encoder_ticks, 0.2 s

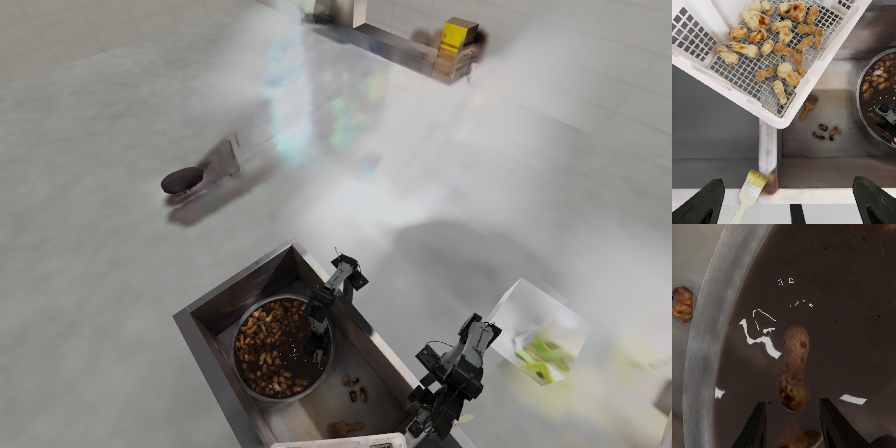R joints 24 158 66 17 -7 -21, 337 -128 -260, 18 21 -96, 72 -69 -2, 39. L joints 13 77 99 -84 7 11, 275 345 312, 49 -1 -87, 1 -100 2, 92. Camera 532 257 1447, -37 -47 -80, -78 62 0
2320,3840,2798,2236,1971,1806,39,2198,2919,3173,1093,2127,2170,92

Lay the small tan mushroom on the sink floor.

2329,3884,2850,2239,1975,1816,39,2198,2919,3173,1093,2127,2170,92
